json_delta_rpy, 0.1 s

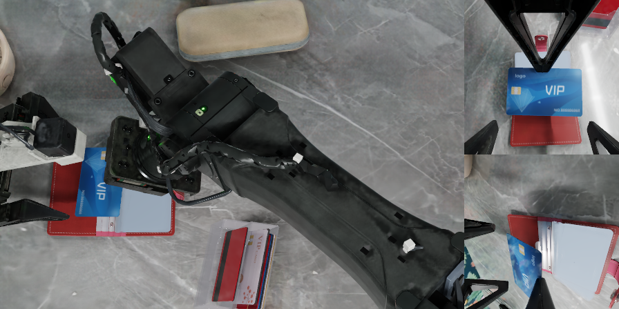R 386 109 72, 4 52 -85, -9 -85 -53, 1. L 393 185 72, -6 -66 -74, -99 10 0, 94. Camera 156 1 752, 34 -2 -94, -6 -100 0

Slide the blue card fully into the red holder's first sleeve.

{"right": {"grip": 0.00}, "left": {"position": {"x": -0.8, "y": -1.4, "z": -2.7}, "rotation": {"roll": -0.2, "pitch": -0.1, "yaw": 0.0}, "grip": 1.00}}
